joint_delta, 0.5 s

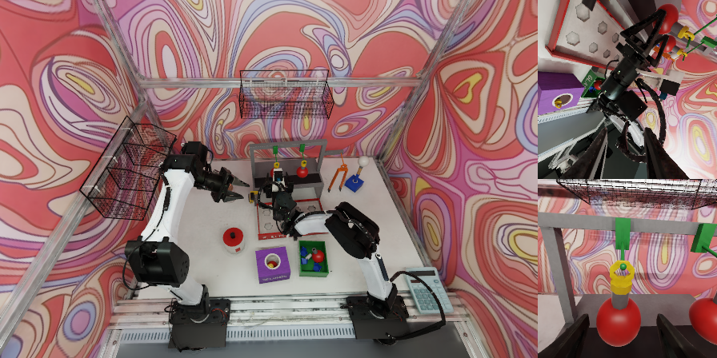R joints 49 125 71 61 47 -7, 455 26 203, 100 2 9, 2 -100 3, 71. L joints -4 92 97 -79 52 -51, 303 151 302, 11 -81 -58, 58 -42 70, 40. Camera -140 69 891, 64 -1 -77, -2 -100 -1

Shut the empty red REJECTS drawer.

R545440385530542502501 L427425369697306525501
